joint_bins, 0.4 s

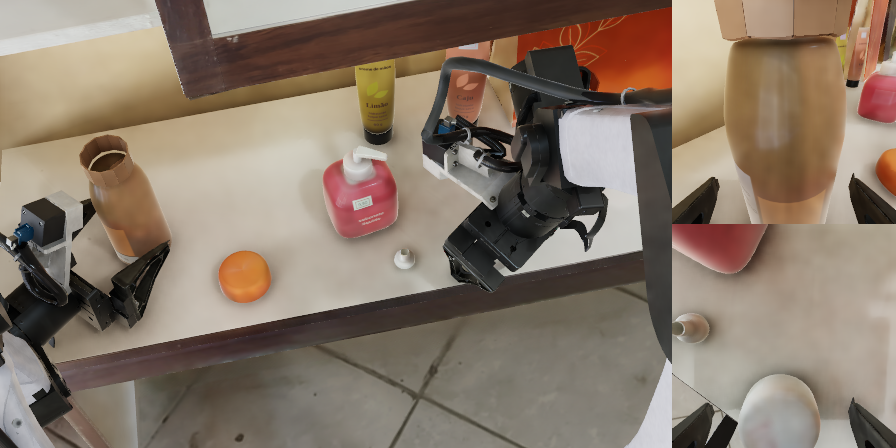R joints -6 96 49 -27 -14 -39, 329 -171 21, 30 21 -93, 58 -82 0, 92. L joints 23 134 45 78 72 12, 427 183 44, 64 -76 -6, -76 -64 -3, 92. Camera -114 33 759, 56 -7 -82, -22 -97 -7

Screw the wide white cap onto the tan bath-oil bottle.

128 128 128 128 128 128 255 128 127 128 126 129 129 255
